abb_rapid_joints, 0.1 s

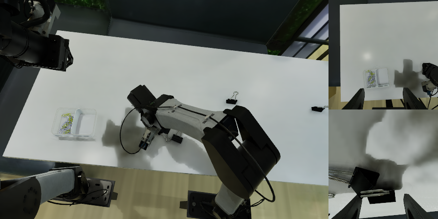R joints 49 107 63 -35 19 -112, 276 4 23, 36 -9 -93, 34 94 5, 62. L joints 13 77 99 -85 7 11, 273 269 321, 48 -1 -88, 0 -100 1, 57. Camera -14 7 712, 44 -2 -90, 12 -99 8
T_ROB_R: MoveAbsJ [49.0,107.2,62.9,-35.3,19.2,-112.4], vmax, fine, tool0;
T_ROB_R: g_MoveTo 62.0;
T_ROB_L: MoveAbsJ [12.7,76.7,99.3,-84.7,6.5,10.5], vmax, fine, tool0;
T_ROB_L: g_MoveTo 57.1;

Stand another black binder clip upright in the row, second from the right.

T_ROB_R: MoveAbsJ [48.9,107.4,62.8,-35.4,19.1,-112.5], vmax, fine, tool0;
T_ROB_R: g_MoveTo 62.5;
T_ROB_L: g_MoveTo 58.0;
